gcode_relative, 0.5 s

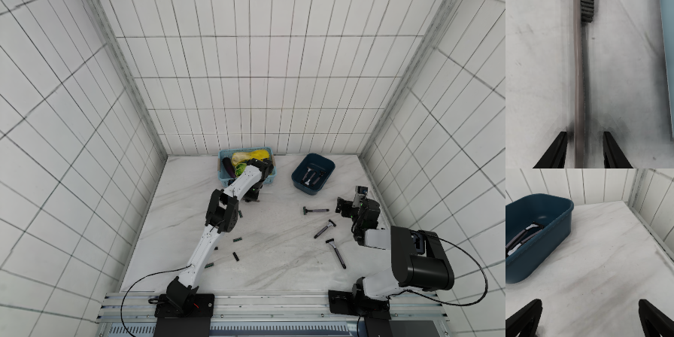R 383 -369 83, 89 -13 -43, -16 -99 -4, 92. L 450 90 16, 8 27 -96, 98 -18 4, 32. Camera -118 61 892, 65 0 -76, 0 -100 -1

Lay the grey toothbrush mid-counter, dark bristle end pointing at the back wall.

T2 G91 G1 X-0.2 Y0.0 Z-0.3 A0.0 B0.2 C0.5 S0.0
